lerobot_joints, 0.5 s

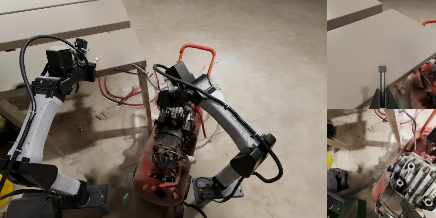R joints 36 89 102 -70 -4 26, 294 -79 753, 41 40 -82, 26 -91 -31, 57. L joints -12 88 102 -42 4 5, 434 210 842, 85 -24 -46, -29 -95 -5, 6. Camera -150 -43 1363, 56 -4 -83, -6 -100 0
{"right_j1.pos": 36.2, "right_j2.pos": 88.8, "right_j3.pos": 102.2, "right_j4.pos": -69.6, "right_j5.pos": -4.1, "right_j6.pos": 26.5, "right_grip.pos": 62, "left_j1.pos": -11.6, "left_j2.pos": 87.7, "left_j3.pos": 101.6, "left_j4.pos": -42.2, "left_j5.pos": 4.0, "left_j6.pos": 5.3, "left_grip.pos": 7}

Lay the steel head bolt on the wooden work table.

{"right_j1.pos": 40.9, "right_j2.pos": 90.5, "right_j3.pos": 101.6, "right_j4.pos": -73.8, "right_j5.pos": 15.0, "right_j6.pos": 40.2, "right_grip.pos": 62, "left_j1.pos": -3.8, "left_j2.pos": 103.6, "left_j3.pos": 126.6, "left_j4.pos": -58.9, "left_j5.pos": 1.7, "left_j6.pos": 1.1, "left_grip.pos": 0}
